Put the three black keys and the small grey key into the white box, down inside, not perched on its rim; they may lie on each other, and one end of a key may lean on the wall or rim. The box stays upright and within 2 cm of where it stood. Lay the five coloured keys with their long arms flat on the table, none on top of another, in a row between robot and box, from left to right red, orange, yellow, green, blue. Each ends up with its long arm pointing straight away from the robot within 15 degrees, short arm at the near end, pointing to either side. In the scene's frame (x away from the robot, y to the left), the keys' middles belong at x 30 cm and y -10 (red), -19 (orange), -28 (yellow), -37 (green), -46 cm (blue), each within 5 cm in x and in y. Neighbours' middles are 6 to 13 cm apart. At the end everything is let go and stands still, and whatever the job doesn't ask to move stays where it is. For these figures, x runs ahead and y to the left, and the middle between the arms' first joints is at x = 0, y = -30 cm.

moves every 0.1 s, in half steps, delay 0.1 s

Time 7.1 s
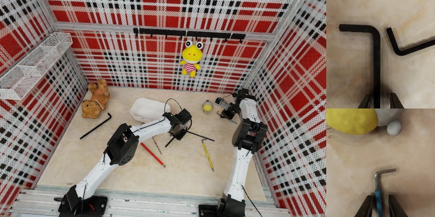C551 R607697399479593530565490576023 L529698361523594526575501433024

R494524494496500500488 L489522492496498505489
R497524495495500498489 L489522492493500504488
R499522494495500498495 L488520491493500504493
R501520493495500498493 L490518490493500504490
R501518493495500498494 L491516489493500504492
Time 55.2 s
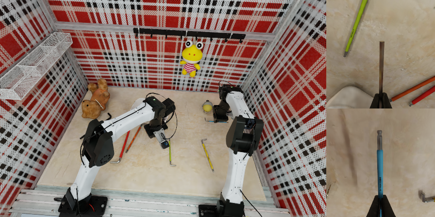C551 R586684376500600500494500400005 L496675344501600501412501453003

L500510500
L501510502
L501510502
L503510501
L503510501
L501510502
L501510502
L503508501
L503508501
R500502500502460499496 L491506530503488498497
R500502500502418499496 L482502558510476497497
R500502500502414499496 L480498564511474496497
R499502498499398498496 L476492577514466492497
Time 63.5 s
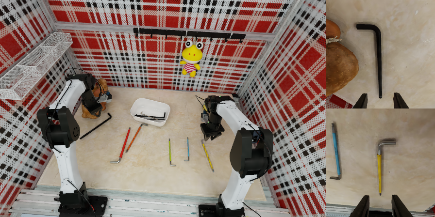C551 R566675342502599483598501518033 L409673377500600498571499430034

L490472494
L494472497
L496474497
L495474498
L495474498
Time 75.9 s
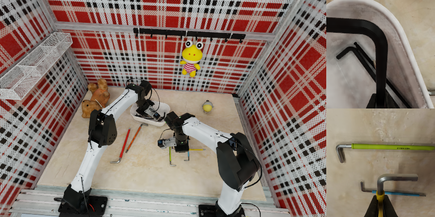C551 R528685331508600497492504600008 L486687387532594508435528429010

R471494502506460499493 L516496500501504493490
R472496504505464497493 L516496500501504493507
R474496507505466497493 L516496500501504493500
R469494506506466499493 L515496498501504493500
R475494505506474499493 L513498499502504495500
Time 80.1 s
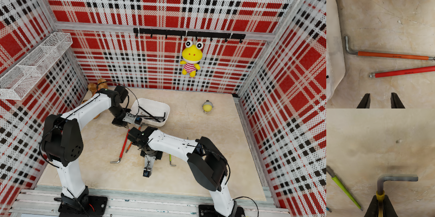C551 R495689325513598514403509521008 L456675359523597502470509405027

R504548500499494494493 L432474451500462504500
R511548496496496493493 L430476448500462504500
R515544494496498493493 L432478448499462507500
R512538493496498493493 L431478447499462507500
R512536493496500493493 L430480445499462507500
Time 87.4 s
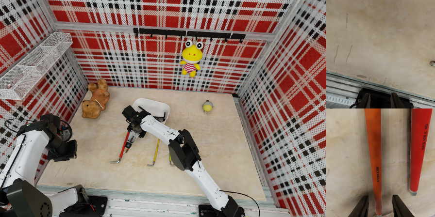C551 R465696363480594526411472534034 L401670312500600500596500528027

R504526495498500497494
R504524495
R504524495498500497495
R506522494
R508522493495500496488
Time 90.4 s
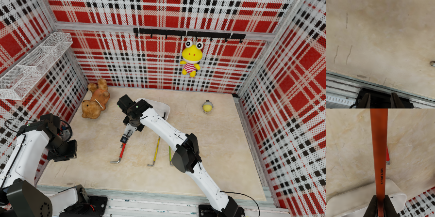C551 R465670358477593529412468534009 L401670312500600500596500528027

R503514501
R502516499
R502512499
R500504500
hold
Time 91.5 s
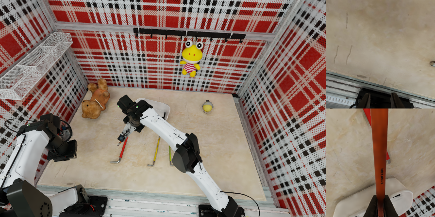C551 R465671359478593529423465553009 L401670312500600500596500528027

R500504500458652548491
R500504500457656551492
R500504500457658551492
R500504500457658551492
R500504500456660552492
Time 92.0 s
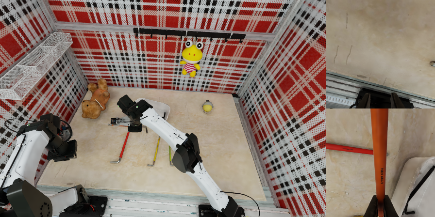C551 R466671358477593529505472596009 L401670312500600500596500528027

R500504500456660552491
R500504500456660552492
R500502500456660552492
R505510481456624536492
R512520459453588522492
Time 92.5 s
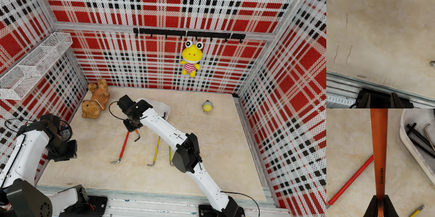C551 R466671357477593528585505553009 L401670312500600500596500528027

R516526443451560511492
R522530433450544505492
R525530429450538500492
R525524429452534499492
R522532433454530496492
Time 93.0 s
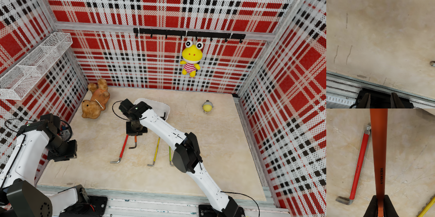C551 R468678347480597509597519516009 L401670312500600500596500528027

R523544435454528491492
R520562445459524488492
R519580455464520488492
R516578466471514489492
R511578478479510491492
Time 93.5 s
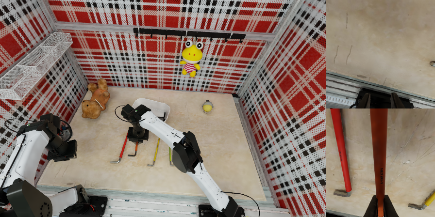C551 R471685338483598491599517499009 L401670312500600500596500528027

R504572491485508494492
R504570495490506494492
R505564497490504494492
R508556498492504493492
R508550498492504493492
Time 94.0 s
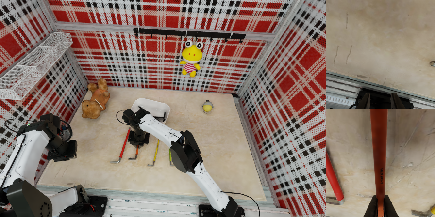C551 R471691336483598488599516495009 L401670312500600500596500528027

R510548494492504493492
R510546494491502491492
R512542493491502491508
R511536496492502493500
R510536497492502493514
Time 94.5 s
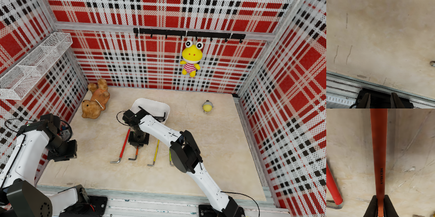C551 R471692336483598488599516495010 L401670312500600500596500528027

R510538494492502493509
R509532495492502493519
R509522495493502495513
R509482500496502497508
R511444503500502500500
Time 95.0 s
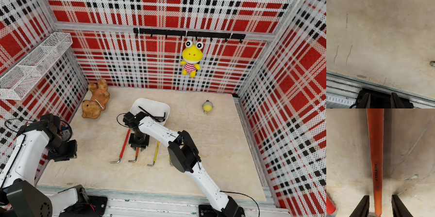C551 R471697335485598485599514495033 L401670312500600500596500528027

R524410498
R540392489
R549394482
R548394480500500500500
R534420483
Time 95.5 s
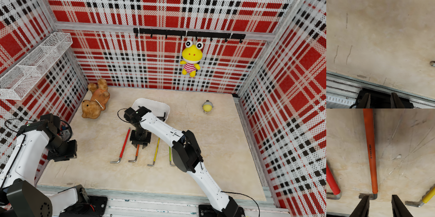C551 R475686335486598484599513493033 L401670312500600500596500528027

R526452485
R518476488
R515482490
R514482492
R514482492
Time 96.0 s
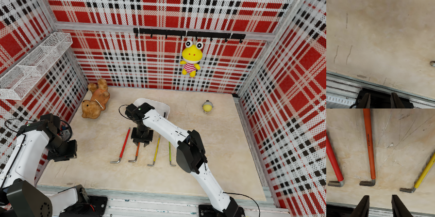C551 R477680334485598485599514493033 L401670312500600500596500528027

R510482494
R508482498
R503482501
R501488502
hold
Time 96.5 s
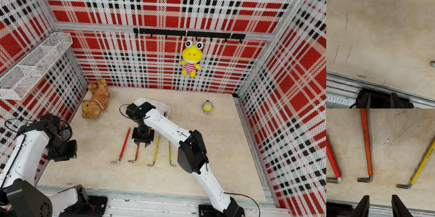C551 R479678333486598484599513494033 L401670312500600500596500528027

hold
R498504501
R498504501
hold
hold
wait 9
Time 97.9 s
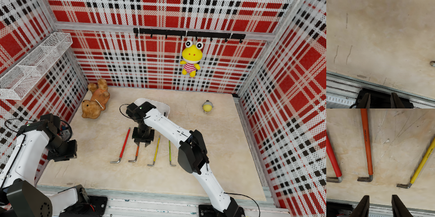C551 R479677333486598484599514494033 L401670312500600500596500528027

hold
hold
hold
hold
hold
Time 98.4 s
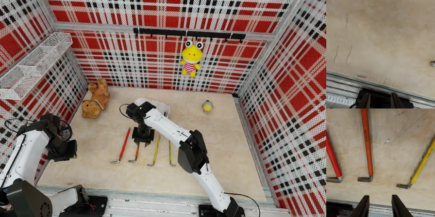C551 R479677333486598484599514494033 L401670312500600500596500528027

done
